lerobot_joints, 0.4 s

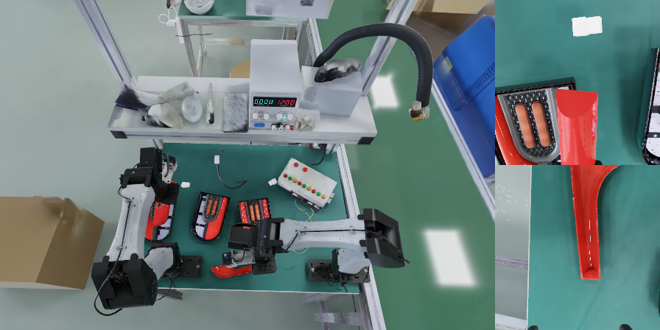R joints 84 88 61 -60 -8 -14, 4 -9 95, -14 6 -99, 98 14 -13, 50. L joints 6 62 53 -67 1 15, 203 299 146, 23 1 -97, -16 -99 -4, 19. Camera -147 31 971, 50 1 -86, 2 -100 1
{"right_j1.pos": 83.7, "right_j2.pos": 88.4, "right_j3.pos": 61.3, "right_j4.pos": -60.2, "right_j5.pos": -8.4, "right_j6.pos": -13.9, "right_grip.pos": 53, "left_j1.pos": 6.3, "left_j2.pos": 62.1, "left_j3.pos": 52.7, "left_j4.pos": -67.4, "left_j5.pos": 1.4, "left_j6.pos": 15.3, "left_grip.pos": 20}

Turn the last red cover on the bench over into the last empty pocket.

{"right_j1.pos": 84.4, "right_j2.pos": 91.3, "right_j3.pos": 58.6, "right_j4.pos": -56.7, "right_j5.pos": -6.3, "right_j6.pos": -16.5, "right_grip.pos": 53, "left_j1.pos": 9.6, "left_j2.pos": 65.1, "left_j3.pos": 47.2, "left_j4.pos": -64.5, "left_j5.pos": -0.4, "left_j6.pos": 12.5, "left_grip.pos": 14}
